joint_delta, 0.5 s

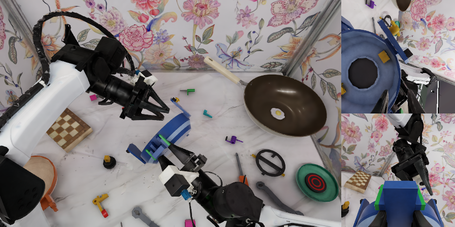R joints 63 76 24 64 16 -37, 213 18 265, 67 71 20, 53 -65 54, 30. L joints -21 109 109 -76 65 -27, 305 24 284, -23 -88 -41, 10 -44 89, 28. Camera 8 8 696, 58 -1 -81, 0 -100 1

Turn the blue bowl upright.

R498499500494498502470 L458475444654469385499
